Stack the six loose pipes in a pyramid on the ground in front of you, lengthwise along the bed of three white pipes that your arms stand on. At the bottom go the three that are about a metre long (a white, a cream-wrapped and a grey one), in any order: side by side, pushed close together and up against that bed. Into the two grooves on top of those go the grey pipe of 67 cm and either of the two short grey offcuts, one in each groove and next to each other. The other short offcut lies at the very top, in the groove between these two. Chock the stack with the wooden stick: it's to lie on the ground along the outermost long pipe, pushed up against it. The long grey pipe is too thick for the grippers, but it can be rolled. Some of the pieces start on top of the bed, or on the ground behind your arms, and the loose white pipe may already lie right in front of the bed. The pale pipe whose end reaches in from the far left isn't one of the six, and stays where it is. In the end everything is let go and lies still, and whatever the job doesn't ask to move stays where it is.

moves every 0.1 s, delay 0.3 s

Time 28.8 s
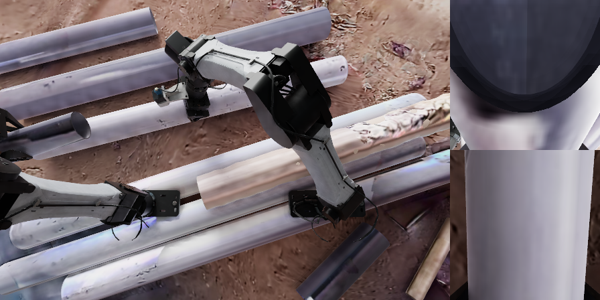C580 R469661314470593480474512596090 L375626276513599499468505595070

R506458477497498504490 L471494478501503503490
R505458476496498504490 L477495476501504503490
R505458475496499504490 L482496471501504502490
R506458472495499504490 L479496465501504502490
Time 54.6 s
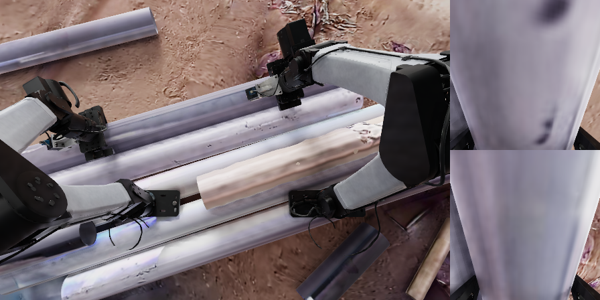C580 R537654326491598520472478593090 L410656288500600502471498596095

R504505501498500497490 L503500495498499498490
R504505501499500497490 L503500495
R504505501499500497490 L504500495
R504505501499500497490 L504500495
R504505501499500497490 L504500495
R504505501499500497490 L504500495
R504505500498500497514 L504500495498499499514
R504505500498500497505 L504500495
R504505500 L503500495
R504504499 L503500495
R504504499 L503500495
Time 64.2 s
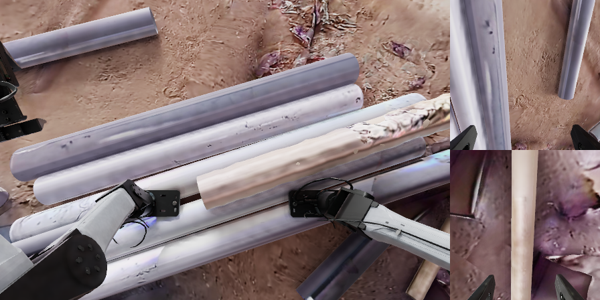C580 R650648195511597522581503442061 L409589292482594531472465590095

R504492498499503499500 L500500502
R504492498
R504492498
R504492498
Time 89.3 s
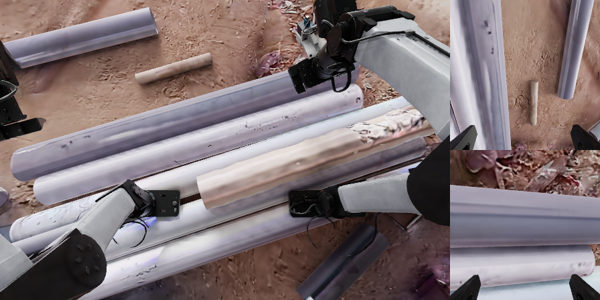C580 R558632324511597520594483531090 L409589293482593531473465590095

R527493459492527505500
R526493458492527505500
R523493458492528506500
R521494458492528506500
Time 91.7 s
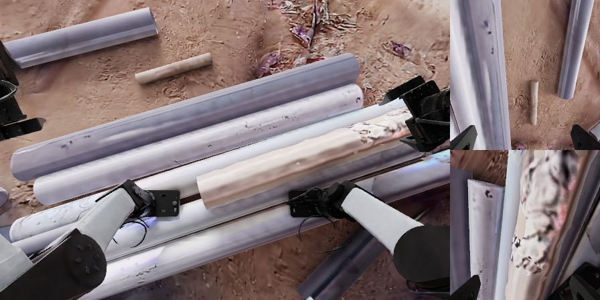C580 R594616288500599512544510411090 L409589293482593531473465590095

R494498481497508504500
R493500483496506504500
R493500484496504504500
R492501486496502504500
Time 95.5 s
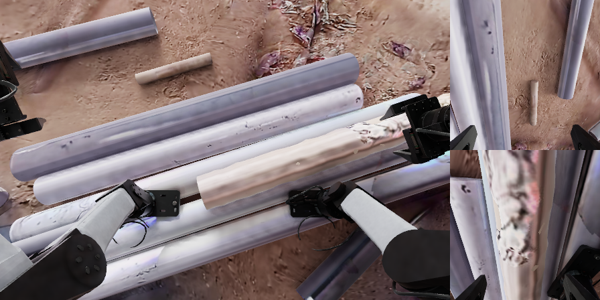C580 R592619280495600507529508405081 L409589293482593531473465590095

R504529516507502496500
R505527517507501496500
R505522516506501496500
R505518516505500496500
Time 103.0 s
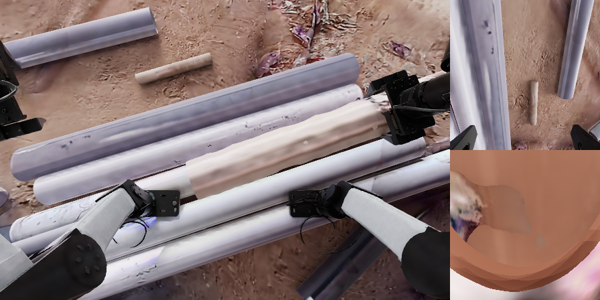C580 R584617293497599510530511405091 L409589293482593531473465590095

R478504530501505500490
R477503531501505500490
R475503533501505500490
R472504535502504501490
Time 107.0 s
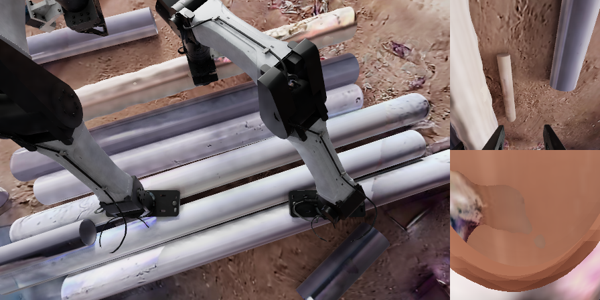C580 R481647339495599514527515405091 L424615349501599516473485595039

R503521503503500498490 L509515510497498497500
R505521501 L507511509498499498500
R508525498501500496490 L507512505496499498494
R509524498500500496490 L506510502496499498494
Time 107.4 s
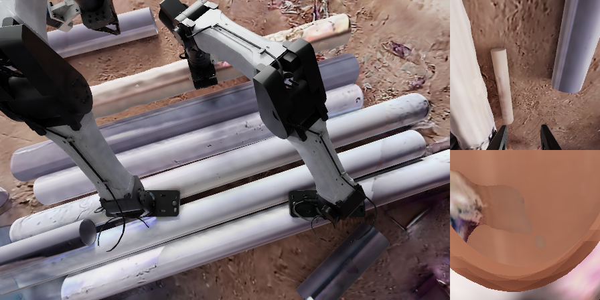C580 R480652341493598517526518405091 L428621354503599513472488595035

R508522499501500497490 L505508501497499498500
R508521500501500497490 L504507498497499498500
R508521500501500497490 L504506498497499498500
R509520500501500497490 L503507497497499498500
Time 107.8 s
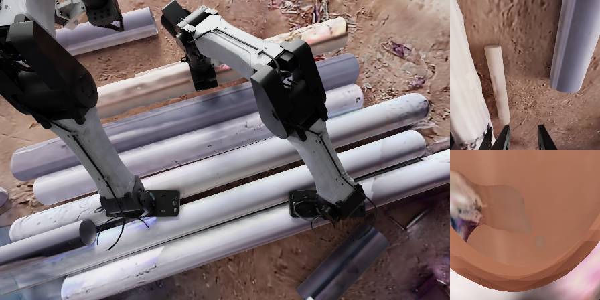C580 R480655340493598517526519405091 L429623357503599513472488595029

R510520500500500497490 L503506497497499498500
R512520499500500496490 L503506497497500498500
R512518500500500496490 L503506497497500498500
R512517500500500497490 L503506497497500498500
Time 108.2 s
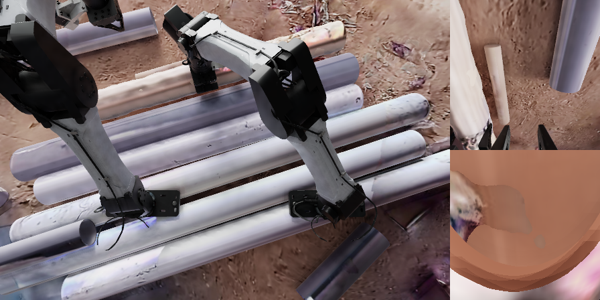C580 R480659340493598518526519405091 L429623357504599513471489595029

R511515500500500497490 L503506497497500498500
R510514499500500496490 L503506497497500498500
R509512499500500496490 L502506498497499499500
R510512499500500496490 L502505498
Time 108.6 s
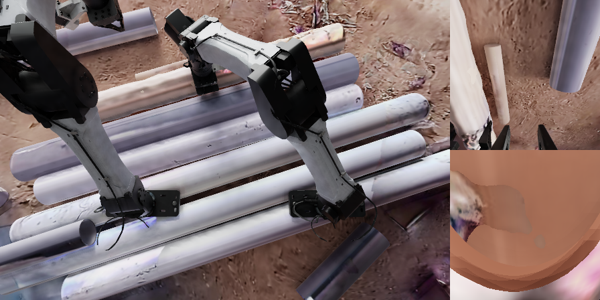C580 R480660340493598518526519405091 L429623357504599513471489595029

R511512500500500496490 L501502499
R511512500500500496490
R511512500500500496490
R510512500500500496490
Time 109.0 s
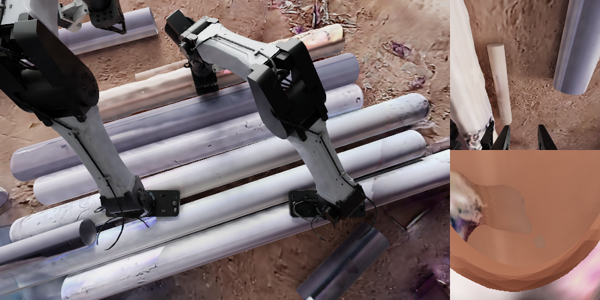C580 R480661340493598518526519405091 L430625357505599510471491595029

R510512500500500496490
R509511498500500496490
R509511498500500496490
R509511498499500497490
R510510498499500497490
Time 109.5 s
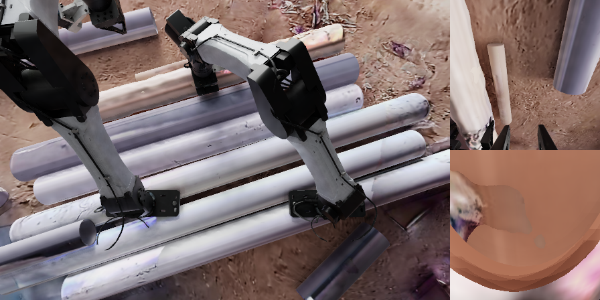C580 R480661340493598518526520405091 L430625357505599510470492595029

R510510498499500497490
R509510497499500496490
R509509496498500496490
R509509496498500496490
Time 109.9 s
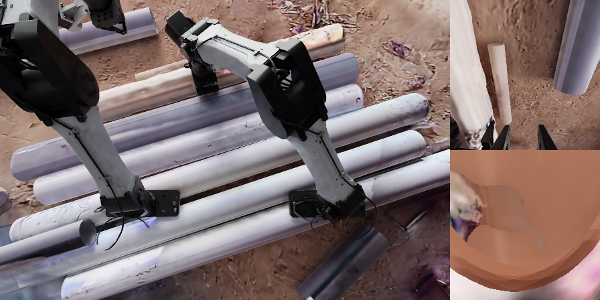C580 R480661340493598519525520405091 L430625357505599510470492595029

R509509496498500496490
R509509497499500496490
R509508497499500497490
R509509497499500496490
R510509496498500496514 L503505502
R510509496498500496500 L507512504
R510509497498500496500 L514523507500501500493
R510509495498500496500 L519532510500500500493
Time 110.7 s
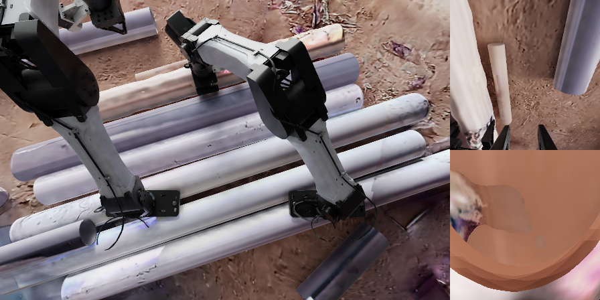C580 R480661340493598519525521406091 L430625357505599510470492595029

R510505493497499496500 L521537514500500500491
R510501492497499496500 L521540517501499500494
R511489490497499496500 L520543517500499500493
R512476488497500496500 L520544515500498500495
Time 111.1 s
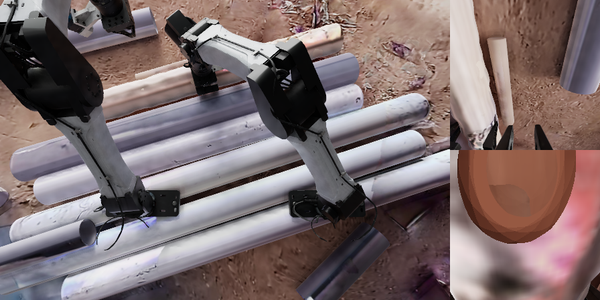C580 R480661341493597521525522406094 L435630357506599509472493596021

R517465489497501496500 L518541515501498500494
R522460491496502496500 L516540513
R522471491495502496500 L510530511
R532481493494503494500 L508529510501499501500
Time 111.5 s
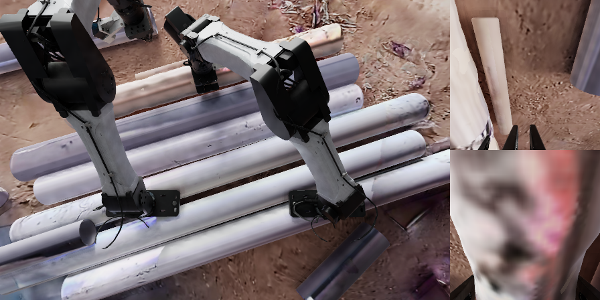C580 R480656341493597522525523406094 L443642361506600508472494596012

R544490495493505493500 L508530508
R549494497493506493500 L508530507499499501500
R555496497493507493500 L509532505
R556500495492507493500 L508531505
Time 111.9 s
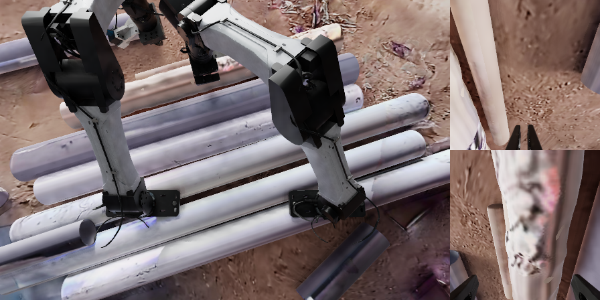C580 R482643342491597524523526406094 L447650363506599508472494596009

R558504493492506492500 L508527506
R546509491492504493500 L505520506
R546509489492504493500 L503518503499499500492
R547506489492504493500 L502519499498499500492
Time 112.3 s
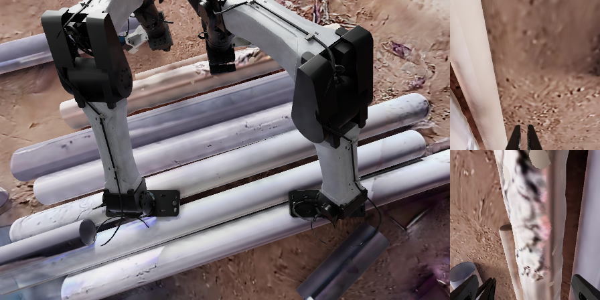C580 R495636345494597525515525404094 L451659364506600506472496596009

R553504488492506493500 L502521497497499499500
R546505489493505494500 L502516498
R547505487493505494500 L502515497497500499500
R547506484492505494500 L503515494496500499500
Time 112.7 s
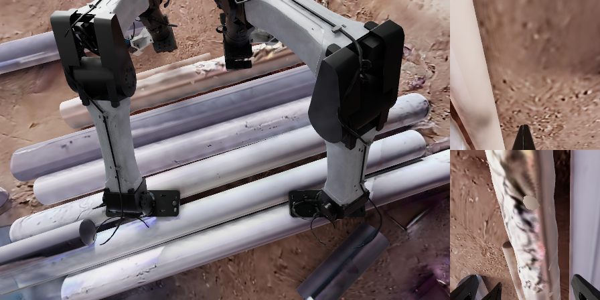C580 R506634346497597523509524403094 L452662364506600506471496596000

R552505483491505494500 L504516492495500498500
R545507484491504494500 L504513493496500498500
R545506482491505494500 L505510492495500497500
R545506478491505495500 L505509489494500497500
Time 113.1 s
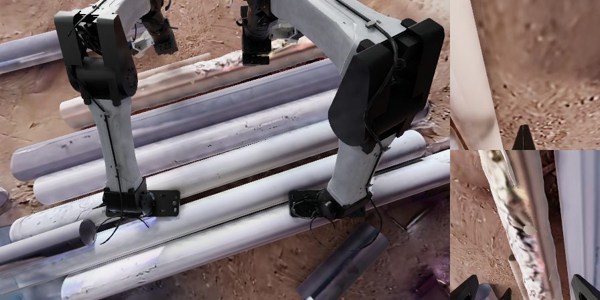C580 R518630346500597524502524403094 L452665364506600505471497596000

R550506475490506495500 L506510486492500497500
R543506478491505495500 L505508489494500497500
R542505477491505495500 L506507489494500497500
R542506474490505495500 L506506489494500497500
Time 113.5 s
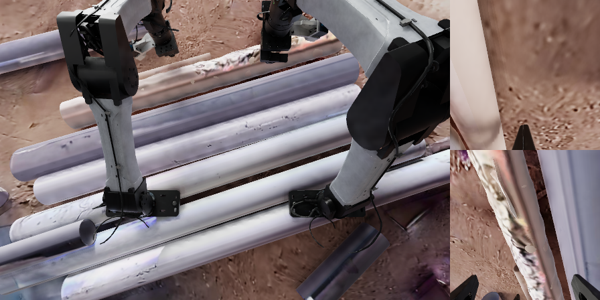C580 R530627346502597523495523403094 L453666362507600502471500596000

R548506470489506495500 L507506487493500497500
R541507473489505496500 L506506488493500497500
R540507472489506496500 L506506488494499497500
R539508469489506496500 L506506488494499497500
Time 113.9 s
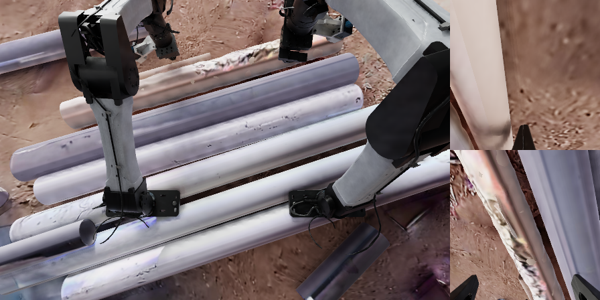C580 R541623344505597523488523404094 L454667360508600498471505596000

R545508465488507496500 L506505487494499497500
R538509468489505496500 L505505487494500497500
R538509468489506497500 L506506485494500498500
R537511466489506497500 L506506482493500497500
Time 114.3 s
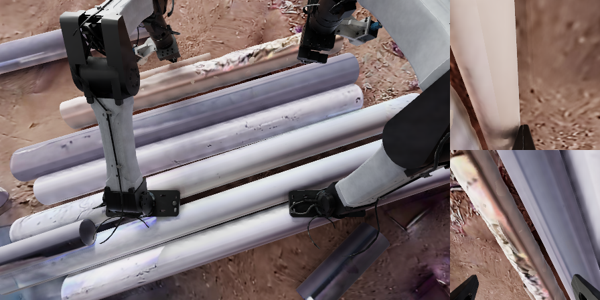C580 R553620341508597521480522405094 L455667358510599494471508595000

R542513462488508497500 L507506479492500497500
R535513466488506498500 L507505479492500497500
R533513465489506498500 L507503478491500497500
R533515463488507498500 L508501478491500497500
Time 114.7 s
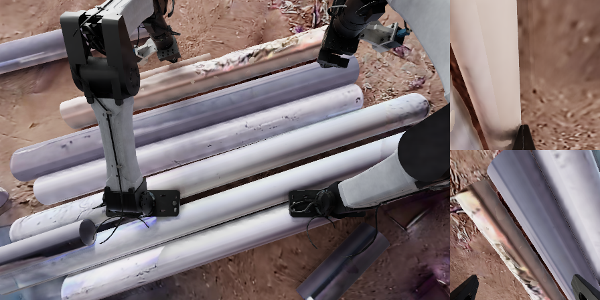C580 R562617337510597520473522406094 L455667357510599494471509595000

R539517459488509499500 L507500479492499497500
R532515465489507499500 L506500480493499498500
R529515463489507499500 L507500477493500498500
R528515460488507499500 L508498474492500498500
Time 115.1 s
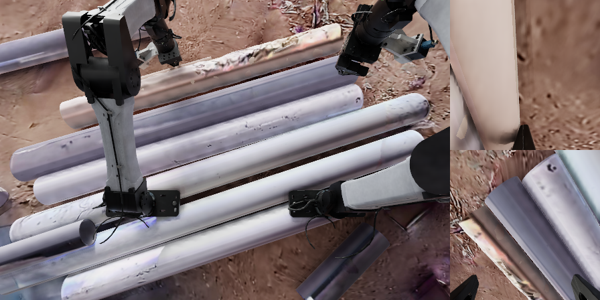C580 R575616330514598517463521410094 L456668354511599490472513595000

R533516454488509500500 L509497471491500497500
R527515460488507500500 L509497470490500497500
R524515458488507500500 L510497467489500497500
R522516455488508501500 L512497464489500497500
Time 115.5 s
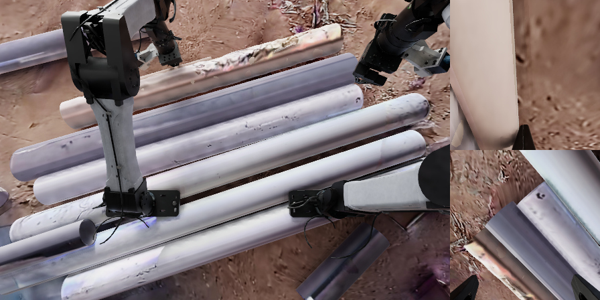C580 R585616323516598514453520414094 L456669354511599492471511595000

R525517449487510502500 L513497461488500498500
R520515456488508502500 L512497461487500498500
R516514455488507502500 L513498460486500497500
R514515451488508502500 L513497460487500497500
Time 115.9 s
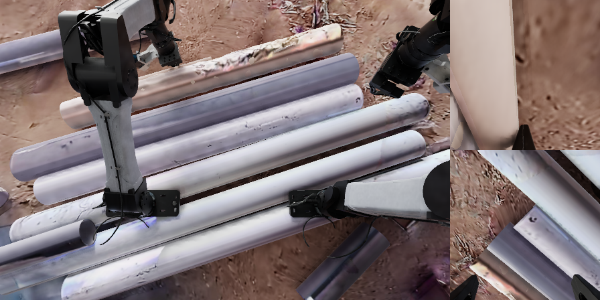C580 R594616315518598510444519419094 L456669354511599495471508595000

R516516444487510503500 L512497459487500497500
R512515452488509503500 L511496462488500497500
R509515452488509504500 L510495467489499497500
R506516449487509504500 L510495467489499497500
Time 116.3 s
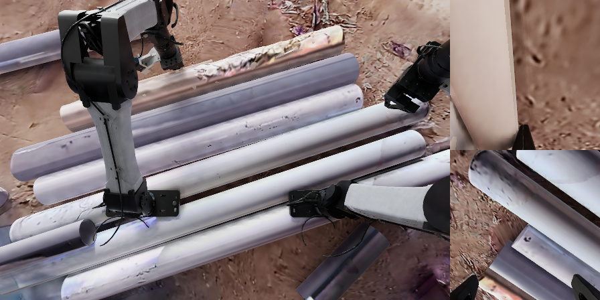C580 R601615307520598508437519425094 L457670351510599493471509595000

R508516441487512505500 L510495465488499497500
R503514450488509505500 L510495465488500497500
R500514450488509506500 L510495465487500497500
R498515448488510506500 L510495465487500497500
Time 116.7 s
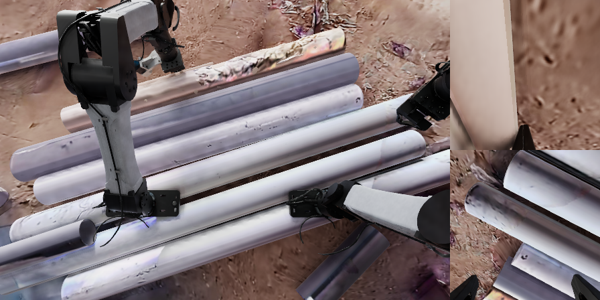C580 R608615295522598502426518435094 L458670349510599494471509595000

R499516440487513507500 L510495465486500497500
R499515438487515507500 L509495469487500497500
R499515439487516508500 L508494473487500497500
R496516446488514509500 L507494475487500497500
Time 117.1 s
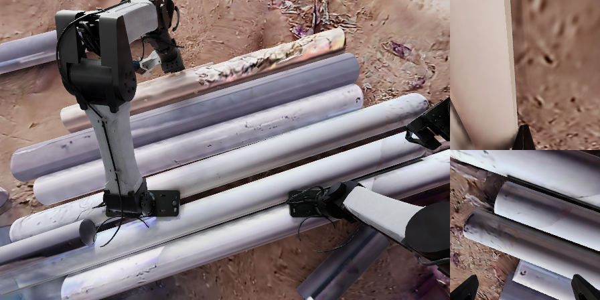C580 R612615283522598498418517445094 L458670349510599495471508595000

R495517446488515510500 L503491486489500497514
R494517446489516510500 L498492497491501498506
R492516452489513510500 L497495500492501498500
R488516453490513511500 L490492503494501499504
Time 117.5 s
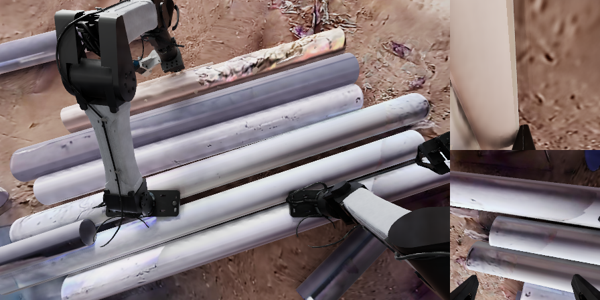C580 R616614268521597490409515462094 L458668349510599494471509595001

R485515454491514511500 L483487509497500500509
R484515455491514511500 L480484513499500500505
R480515457492513512500 L475479512501500501513
R478516459492513513500 L471479506501501502513
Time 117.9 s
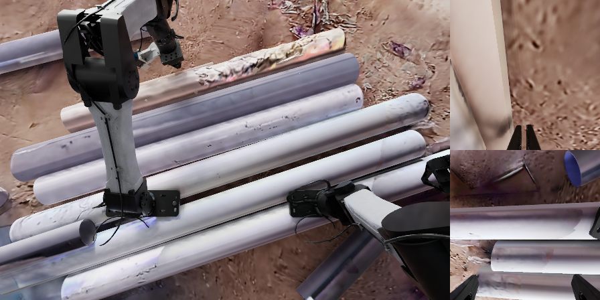C580 R618615256517597484403514479094 L458664353511599491471511595009

R477516459493514513500 L468480502501502503507
R474515460493514513500 L462480502504502504508
R472515462494514513500 L457479503507502504508
R470514463494514514500 L453476504509502505500
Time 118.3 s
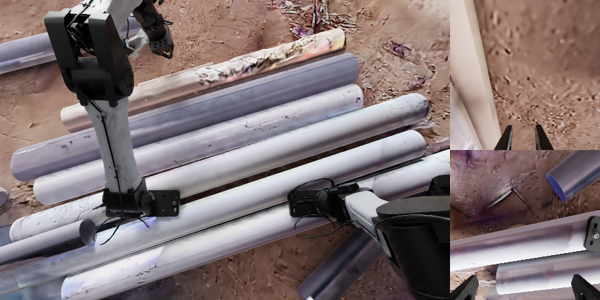C580 R618616244513597478401512496094 L451657358511599496470508595024

R469515465495514514500 L451475506511502505519
R467515468496514515500 L450476508513503505519
R466516470497513515500 L451480507513503505510
R469515478498509514500 L462484506511503505500
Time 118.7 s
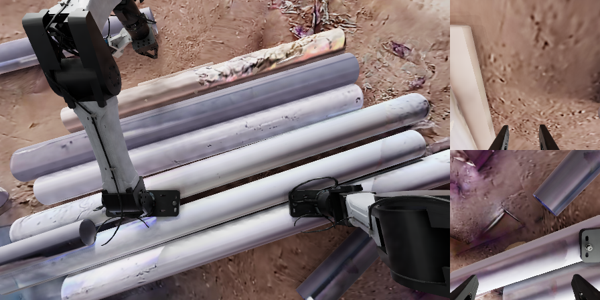C580 R616616233507596474402511514094 L438655358508600498469504595036

R468518479498509514500 L462484507511503505540
R468520479499510514500 L460483509512504506540
R467522475499513514500 L454481508513503506525
R472520481499510513500 L459481507512503506506
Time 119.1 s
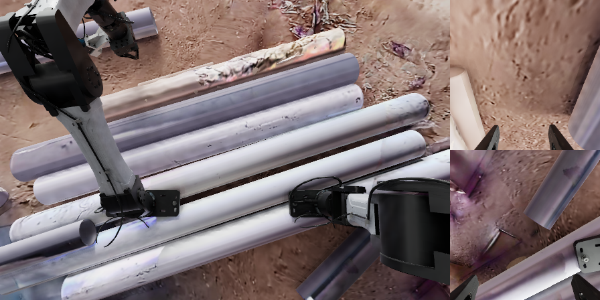C580 R612617224500596472405509529094 L425653358505600505469496595060

R474523482500509512500 L458480508512502506500
R473526481500510512500 L458480509513503506500
R471530477501513513500 L454481509514503506500
R475527484501509513500 L461481507512503505500
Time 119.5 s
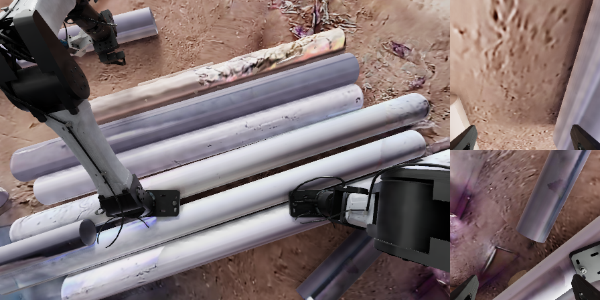C580 R607619217493595471410507542094 L413652359502599513469489594094

R474528485502509513500 L460480508512503505500
R472529484502510512500 L461479510513504506500
R467532481502514512500 L457477511514504506500
R471528488503509512500 L464478510513503505500
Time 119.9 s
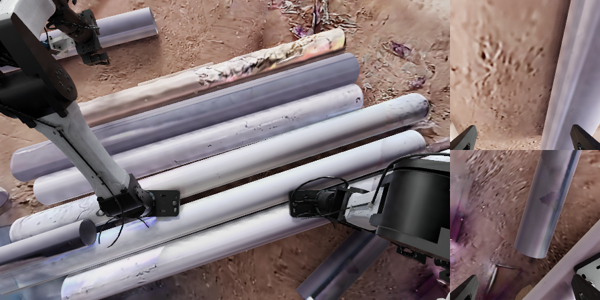C580 R603624210487595471416505555094 L400651359498598519469481593094

R473526491503508511500 L461477510513503505500
R472525492504508511500 L460477512514504506500
R469527491504509512500 L456476513515504506500
R471525496505507512500 L461477514514503506500
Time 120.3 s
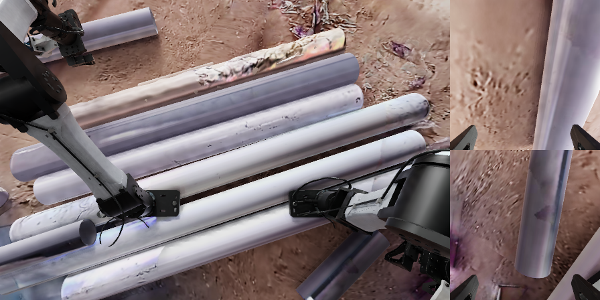C580 R599629204481594473425504566094 L389650359496597526470474592094

R475522501505504511500 L464479514513503506500
R478518504505502510500 L470484514512504506500
R478517505505502510500 L472487513511504505500
R477517507506502510500 L473489512509503504500
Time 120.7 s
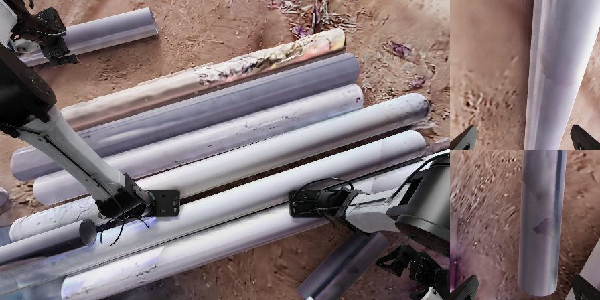C580 R595633199477594474432503573094 L377647359493594533471466589094

R477517508507501510500 L475491512508503504500
R477517509507501511500 L479494511507503504500
R479516510507500511500 L487498508506503503500
R480516511507500511500 L487499508505503502500
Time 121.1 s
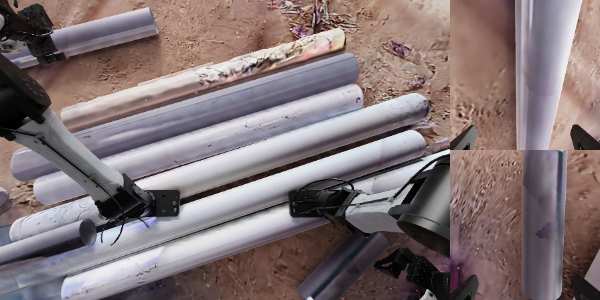C580 R594634197476593473434505575094 L370644361491591540473459587094

R480515511507500510500 L486499508505502502500
R480514512507500510500 L484499508505502502500
R480514512507500510500 L483498507506502503500
R480514512507500510500 L485497507506502503500
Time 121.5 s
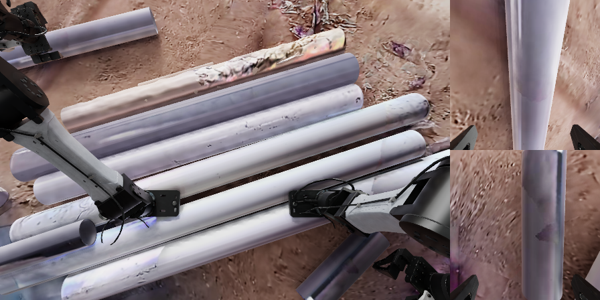C580 R594634196476593474435504576094 L368643362490590542474457587094

R480514512507500510500 L487497508505502503500
R480514512507500510500 L490498508504502502500
R480514512507500510500 L492498508504502502500
R482512510506499509500 L492498507504502502500
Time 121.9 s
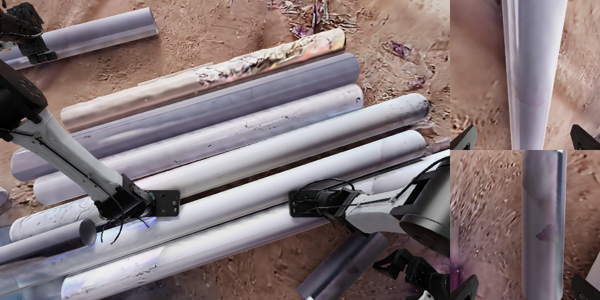C580 R594634196476593474435504576094 L365643361489590543474456586094

R487506507504499506500 L493499506504501502500
R492502505502499504500 L493499506504501502500
R495500503502500503500 L493499506504501502500
R495500503502500503500 L493499506503501502500
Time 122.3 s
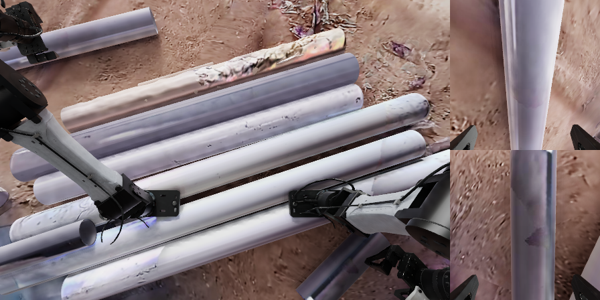C580 R590637198470593478435497576094 L365643362489589544475455586094

R495500503502500503500 L493499506503501502500
R496500503 L494500505503501501500
R496500503 L494500505503501501500
R496500503 L494500505503501501500
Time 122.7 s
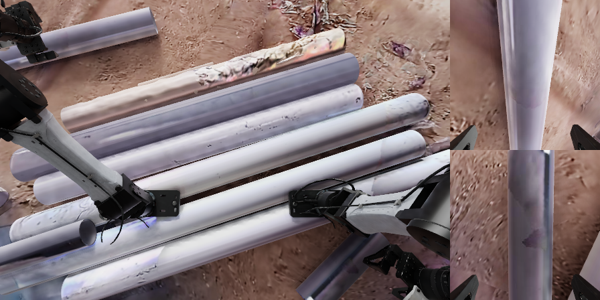C580 R590638199469593478435496575094 L364642362489589544475455586094

R496500503 L494500505503501502500
R496500503 L494500504502501502500
R496500503 L495501503
R496500502 L496501502
R498500502 L496501503
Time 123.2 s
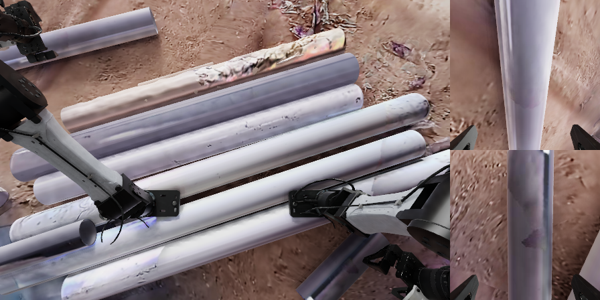C580 R590638199469593479435496575094 L364642363489588545475453585094

L497501503
L496501503
L496500503
L496500503
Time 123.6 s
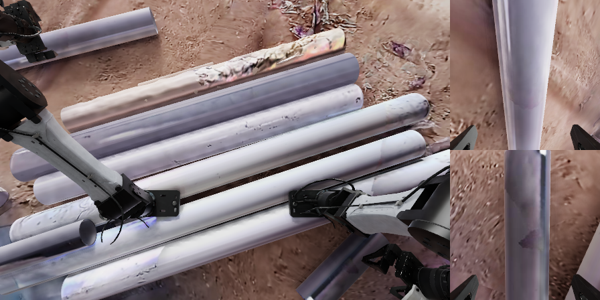C580 R589638199468592480435494575094 L364642363488588545476453585094

L496499503
L496499503
L497499503
L497498503
L497498503
R498508499 L496506507
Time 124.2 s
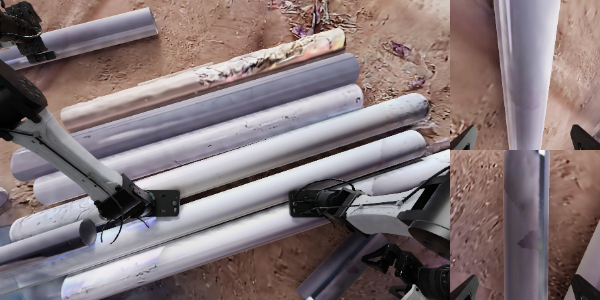C580 R589638200467592480435493575094 L364643363489589545476454585094

R496516499 L494515512
R493530498 L493528518
R493538495 L493536521
R498530493498500497500 L497526517
R501527488496499495500 L497521517
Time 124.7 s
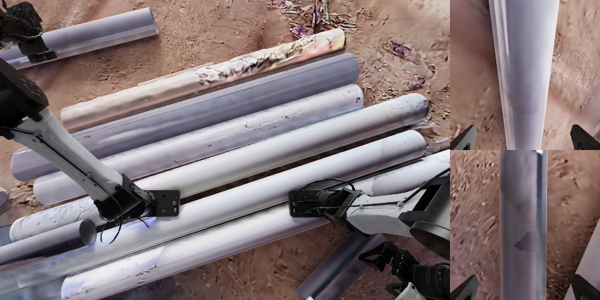C580 R587641200466592481435491575094 L362646365488588546476453585094

R502528484495499494500 L497516520503500501500
R499529485496499496500 L496513523504500502500
R499528486497498496500 L498516519
R502521487496498496500 L500516514
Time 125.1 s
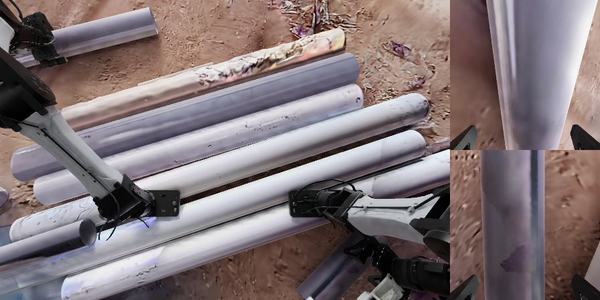C580 R583650201464592483436489576094 L360657368489589544476454586094

R499519490497498497500 L500513513
R500516491498498497500 L500511512
R498515492498499498500 L500511512
R499513493 L500509511
